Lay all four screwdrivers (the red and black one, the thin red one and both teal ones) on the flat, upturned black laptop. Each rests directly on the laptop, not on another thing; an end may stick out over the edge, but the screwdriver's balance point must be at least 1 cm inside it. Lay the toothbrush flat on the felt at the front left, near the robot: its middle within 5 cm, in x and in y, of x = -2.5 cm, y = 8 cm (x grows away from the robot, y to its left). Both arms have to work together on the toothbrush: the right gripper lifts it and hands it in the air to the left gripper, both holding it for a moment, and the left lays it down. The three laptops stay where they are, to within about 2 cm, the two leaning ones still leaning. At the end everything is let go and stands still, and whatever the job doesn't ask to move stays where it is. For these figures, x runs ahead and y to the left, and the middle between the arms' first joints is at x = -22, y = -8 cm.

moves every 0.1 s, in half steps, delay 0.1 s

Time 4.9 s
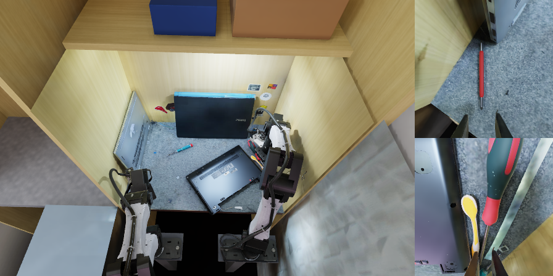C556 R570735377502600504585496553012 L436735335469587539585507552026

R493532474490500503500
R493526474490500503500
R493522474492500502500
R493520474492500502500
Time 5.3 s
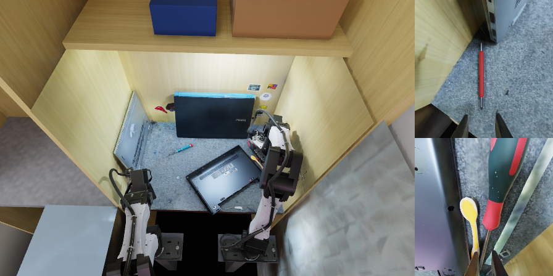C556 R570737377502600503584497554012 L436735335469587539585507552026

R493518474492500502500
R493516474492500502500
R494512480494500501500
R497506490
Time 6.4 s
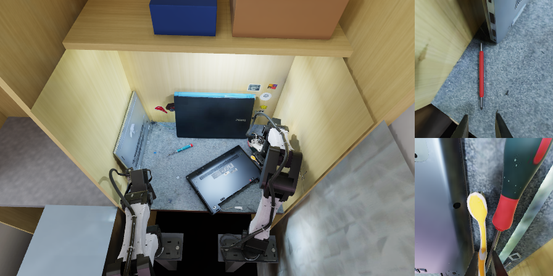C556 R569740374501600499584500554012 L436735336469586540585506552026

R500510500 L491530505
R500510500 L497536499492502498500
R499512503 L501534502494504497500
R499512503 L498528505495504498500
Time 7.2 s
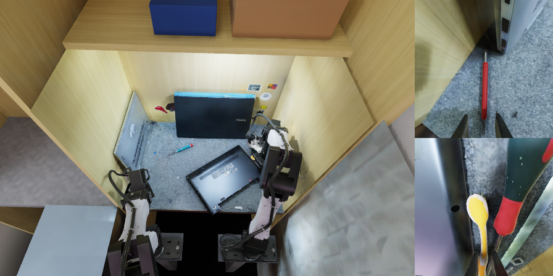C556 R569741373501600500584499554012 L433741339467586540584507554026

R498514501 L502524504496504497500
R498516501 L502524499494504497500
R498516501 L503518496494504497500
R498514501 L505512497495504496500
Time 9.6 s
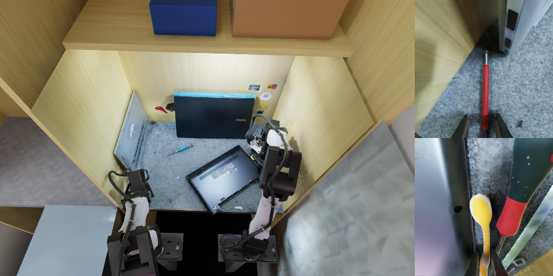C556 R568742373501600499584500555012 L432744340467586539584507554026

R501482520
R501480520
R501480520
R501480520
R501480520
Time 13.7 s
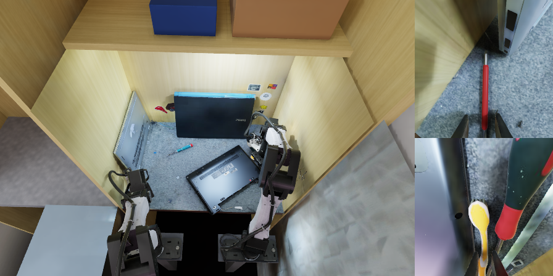C556 R567741375502600498584500554012 L432744340467586539584507554026

R500480504
R500480504
R500480504
R500480504506500499500
R501482506506500499500
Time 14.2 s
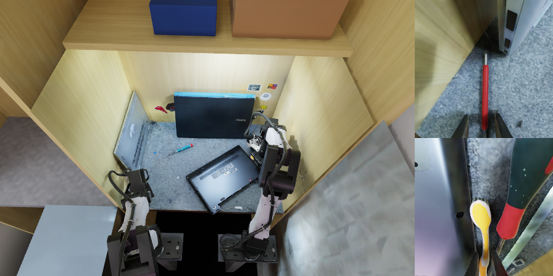C556 R567741374501600498584500554012 L432744340467586539584507554026

R501482506506500499500
R500490504
R499496503
hold
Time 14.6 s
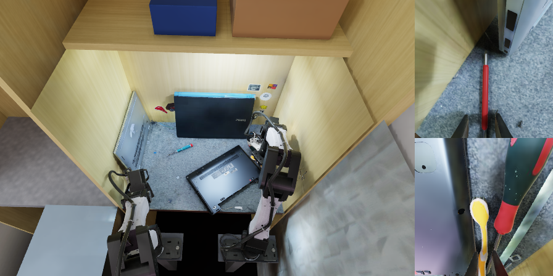C556 R567739375502600500584499554012 L432744340467586539584507554026

hold
R500500504
R501502506502500499500
R502506508
R501510506
R502514504498500501500
R501520502
R500524500494500501500
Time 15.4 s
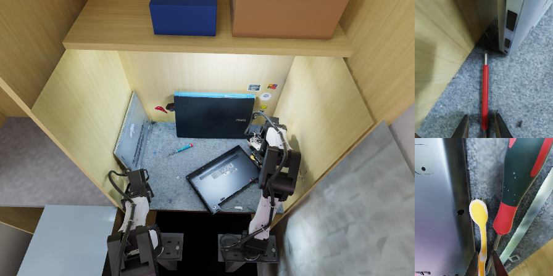C556 R567739375502600501584498554012 L432744340467586539584507554026

R501528497494500501500
R501530497492500502500
R500534496492500502500
R500538496490500503500
R500540496489500501500
R500540496489500501500
R501534497492500502500
R501530497494500501500
R501528497494500501500
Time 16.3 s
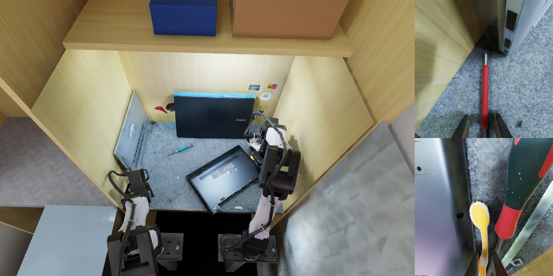C556 R567740375501600500584499554012 L432744340467586539584507554026

R501528497494500501500
R501528497494500501500
R501524497494500501500
R500518496
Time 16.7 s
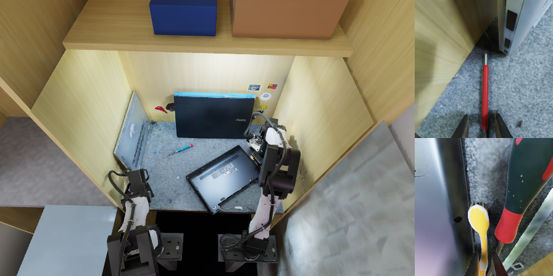C556 R567742375501600499584500554012 L432744340467586539584507554026

R501518497
R500516496
R500516496
R500516496
R500516496
R500516496
R500516496
R500516496
R500516496
R501506497497500499500
R503496501502500499500
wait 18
L500500500500500500474
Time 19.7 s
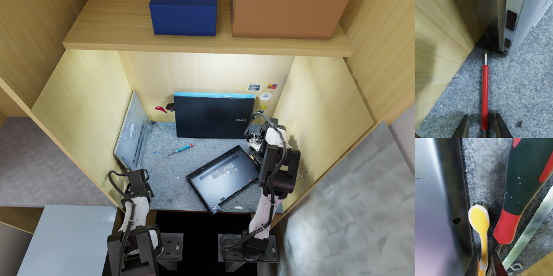C556 R567742376501600499584499554012 L432744340467586539584507554026

L500500500500500500474
L493500495499498503494
L493498495498498505495
L494500494497498504495
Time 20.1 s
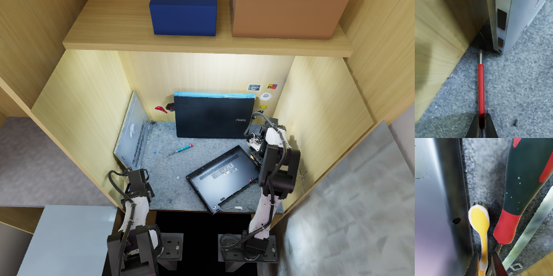C556 R567742376501600499584499554012 L433744340470586540585505553006

L494502494497498504495
R500500500 L503478485
R502502504 L514456475
R505500504502500499500 L523430474
R506500506 L527412490512500505495
R504500507 L521400509522498507495
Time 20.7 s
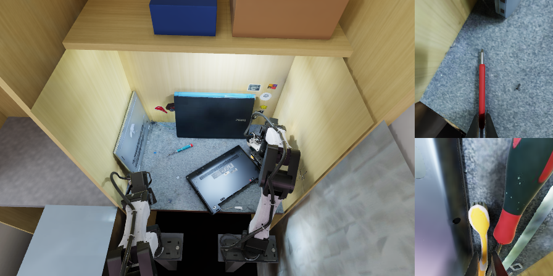C556 R567742376501600500584499554012 L438742331473591531586509550006

R503502505 L532404522524504507495
R503502505 L547416525523508506495
R503502505 L558424524522512504495
R503502505 L535436524522502502495
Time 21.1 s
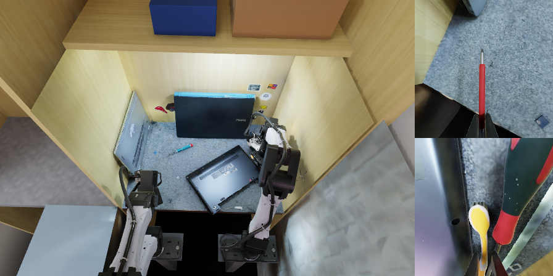C556 R567742376501600500584499554012 L447732330476591534591509540005

R503500505 L541446530523504501495
R502502504 L555456536521510500495
R502500504 L570460538520518499495
R502500504 L574464538519518497495
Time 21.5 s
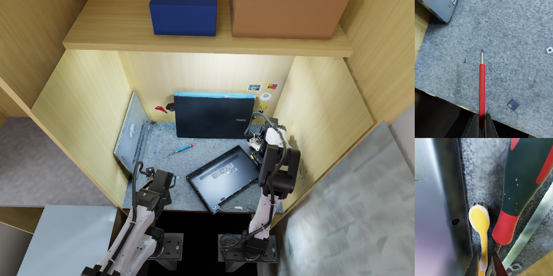C556 R567742376501600500584499554012 L457729331481590540595507529005

R502500504 L578466540519518497495
R500500504 L580464544520518494495
R500496504502500499500 L583464544520520494495
R501494506 L584466544519522492495
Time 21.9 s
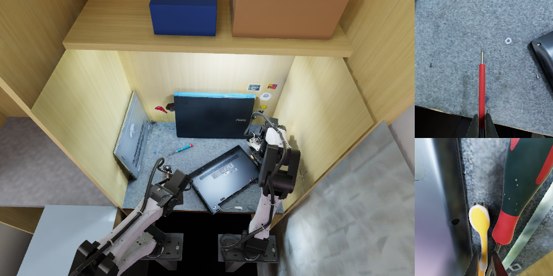C556 R567742376501600500584499554012 L469729333488590542599507513005

R501490506504500500500 L586464543519524492495
R501486506 L588464542516524492495
R500482504 L591464540514526492495
R502480504506500499500 L593466539513528491495
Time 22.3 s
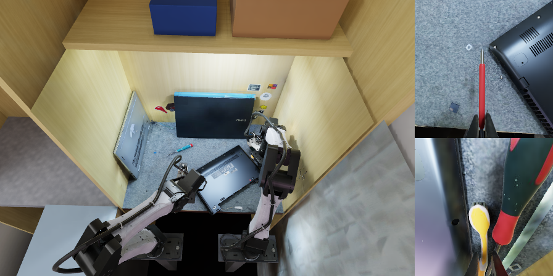C556 R567742376501600500584499554012 L482729337496590544600506498006

R503474505508500498500 L597466537513532491495
R502470504508500498500 L599468533510534490495
R502468504508500498500 L601468532509534491495
R501468502508500498500 L603468531509536491495
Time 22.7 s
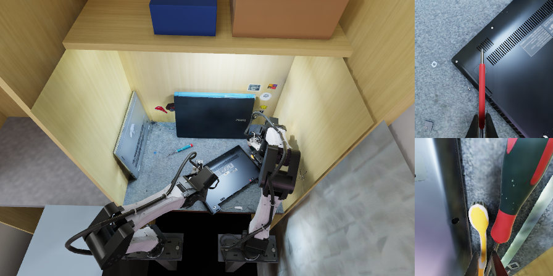C556 R567741376502600502584498554012 L495729341504589545598505482005

R501470502506500499500 L605466531510538490495
R500470500506500499500 L604466529510538488495
R502474499 L605470528508538489495
R502476499 L608472529508538489495
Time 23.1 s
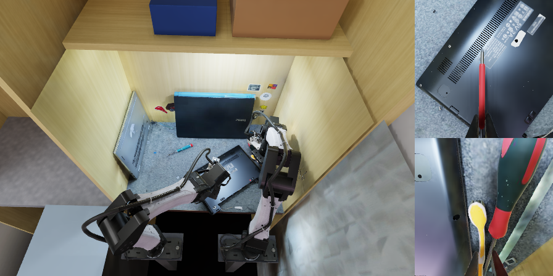C556 R567739377502600504584496554012 L509729344514589543593503464005

R501480497 L603474527508536489495
R501480497 L595486525508534489495
R501480497 L585496523509530491495
R500484500 L573502518507526492495
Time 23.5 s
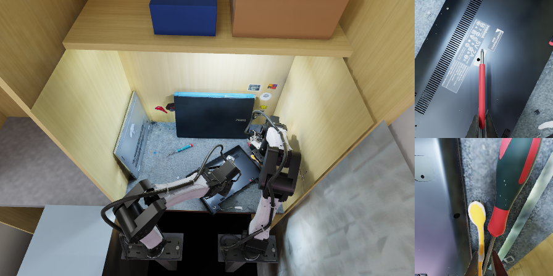C556 R568738377502600505584495554012 L522731347522589540586501449005

R500492500 L553504515507518492495
L541500512509510491495
L531498511507506492495
L522502507505504493495
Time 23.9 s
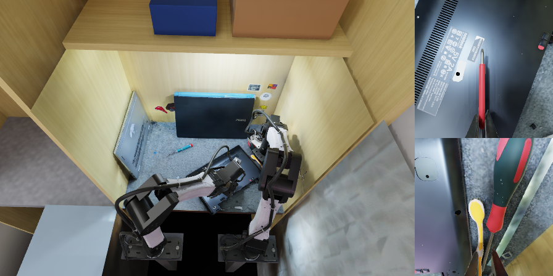C556 R568736377503600506584495554012 L527736348526589539582501443006

L516504505504504495495
L514504504504504495495
L511506503504504495495
L511506503504502495495
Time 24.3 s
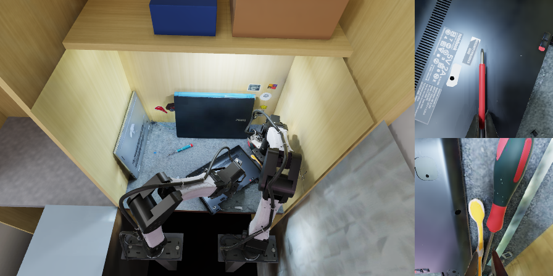C556 R568736377503600506584495554012 L528738349527588538582500442005

L511504503504502495495
L512498505504502495495
L509498504
L508498502
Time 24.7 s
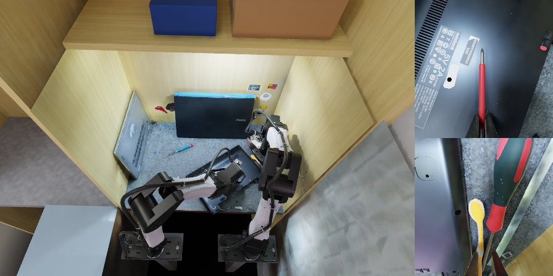C556 R568736377503600506584495554012 L529739349528588539581500442005

L508498502
L508498502
L508498502
L507498501
L505498502
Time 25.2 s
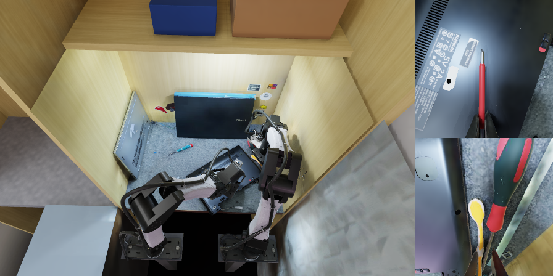C556 R568736377503600506584495554012 L529739349529587539581500442005

L504498500
L504498500
hold
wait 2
R500500500500502500532 L502498499500500500525
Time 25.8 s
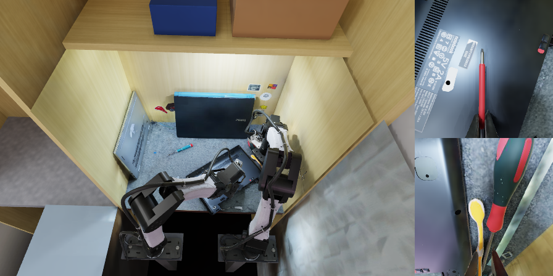C556 R568736377503600506584495554012 L529739349529587540581500441005

R500500500500502500532 L503498501500500500525
R500500500500500500514 L501498502500500500516
L493498508
L495498507
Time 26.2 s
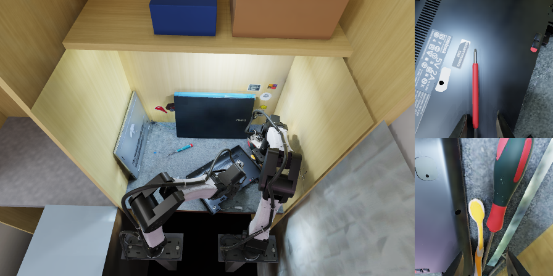C556 R568736377503600506584495554044 L531739348530587539580499440029

L496498505
R498496505504502503500 L496472505
R496492514508506502500 L496444505
R495490516510506506500 L482432525501502502500
R494488519513508507500 L473418551504508495500
R493486522514506506500 L472414562507512492500
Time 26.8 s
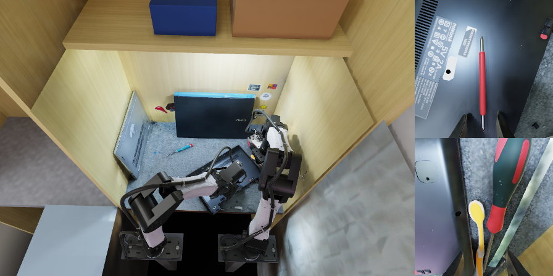C556 R567736378501600507585495552044 L526738348523591534580502440029

R492484520514506504500 L467432561503518494500
R492484515512506505500 L466450559503524496500
R492486515512506505500 L458464561499526498500
R493490513510504506500 L474470545501522497500
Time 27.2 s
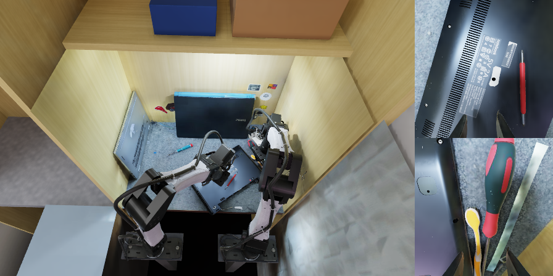C556 R567734381500599513587494549044 L517732358522592532578503437029

R493490513510504506500 L475480547500524500500
R493490513510506506500 L467490549496524502500
R491490514512506505500 L453492561497524504500
R492490511509504504500 L469488548500522500500
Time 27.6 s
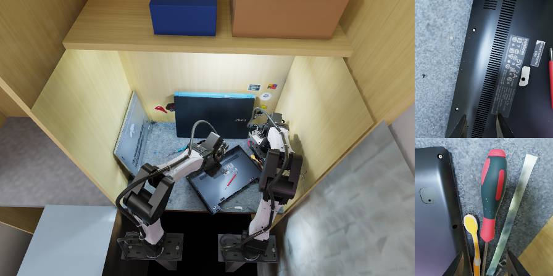C556 R566733383498599517588494547044 L509732366521594527572503431029

R492494506509504504500 L473486546501524502500
R490496507509504504500 L466486552499524503500
R490496507510506506500 L452490564500524504500
R490500498506504506500 L465490550501520502500
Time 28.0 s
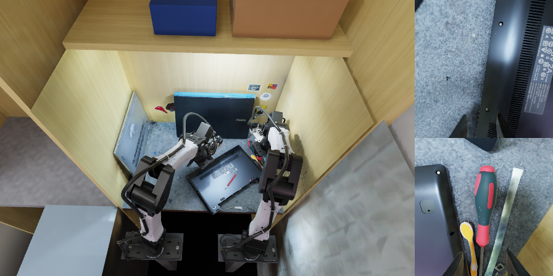C556 R566731386498597523589491545044 L502732374519596522566504425029

R487506498504504507500 L467490549501522502500
R487508498504504507500 L463488554501522502500
R487508498506506506500 L450490567500522504500
R487510493503504505500 L465490548502518504500
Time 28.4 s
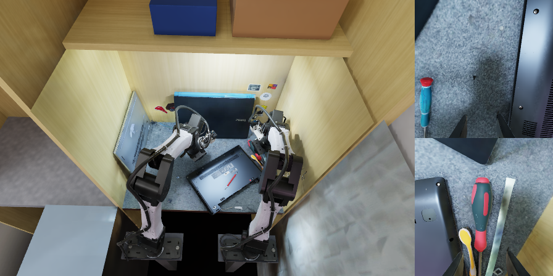C556 R566730389497596528590491542044 L493733382516597517559504420029

R487512493503504505500 L472490545504518503500
R486514496503504505500 L474488541504518503500
R486514494504504507500 L468488546504514503500
R485514492501504506500 L470490541503512501500
